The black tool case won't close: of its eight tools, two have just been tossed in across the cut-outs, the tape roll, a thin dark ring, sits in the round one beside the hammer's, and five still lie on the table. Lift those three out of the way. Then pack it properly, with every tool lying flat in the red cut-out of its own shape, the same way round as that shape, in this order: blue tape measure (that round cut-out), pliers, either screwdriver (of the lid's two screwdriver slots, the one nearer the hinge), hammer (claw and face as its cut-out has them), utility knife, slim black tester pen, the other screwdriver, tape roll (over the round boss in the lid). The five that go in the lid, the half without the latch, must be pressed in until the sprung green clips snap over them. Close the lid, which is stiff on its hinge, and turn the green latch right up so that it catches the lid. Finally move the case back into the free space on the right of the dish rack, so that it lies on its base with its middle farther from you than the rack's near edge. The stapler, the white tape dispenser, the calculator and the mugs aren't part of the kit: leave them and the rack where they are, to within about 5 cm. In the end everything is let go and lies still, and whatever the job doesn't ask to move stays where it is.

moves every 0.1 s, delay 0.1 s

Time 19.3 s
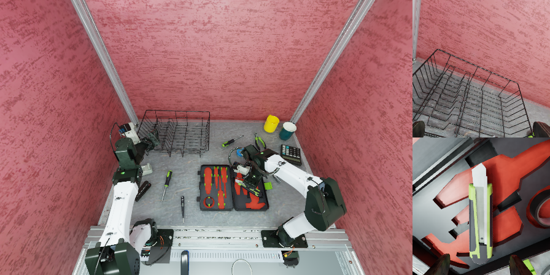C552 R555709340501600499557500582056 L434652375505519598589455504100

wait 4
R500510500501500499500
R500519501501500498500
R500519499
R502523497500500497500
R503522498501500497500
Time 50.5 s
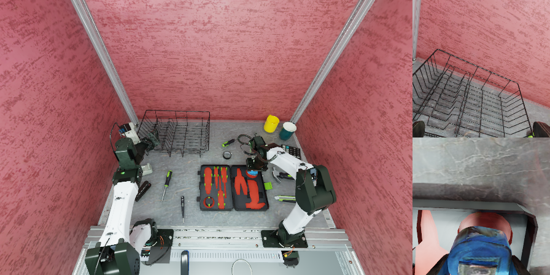C552 R566715364497599514600503501053 L434652375505519598589455504100

R502496503503502499490
R502495502503502499490
R501495502503502499490
R501495501
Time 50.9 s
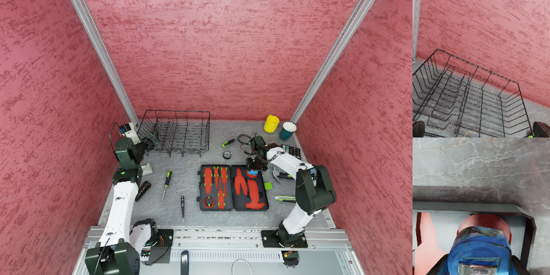C552 R566715365498599515600502499053 L434652375505519598589455504100

R500496502
R500498501
hold
hold
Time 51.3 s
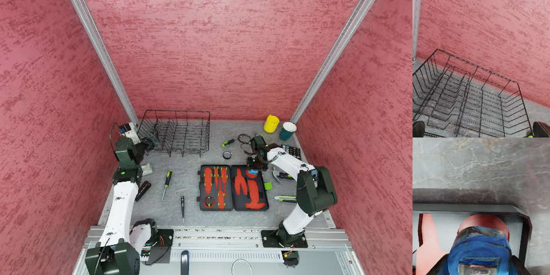C552 R566714365498598517600502499053 L434652375505519598589455504100

hold
R500508501498500500490
R500514501496500500490
R500516501496499499490
R500520500495499499490
R500520500494500499490
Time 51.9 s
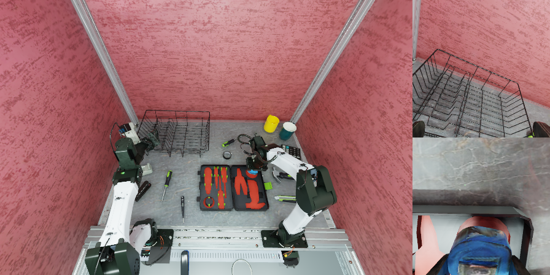C552 R566715366499599517600502498053 L434652375505519598589455504100

R501519499494500499490
R501518498494499499490
R501517499495500499490
R501517499495500499490
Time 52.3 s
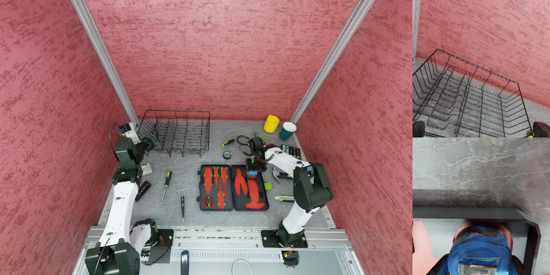C552 R566718365499599514600501498053 L434652375505519598589455504100

R501517499495500499490
R501516499495500499490
R501514499496500500490
R501511499497500500490
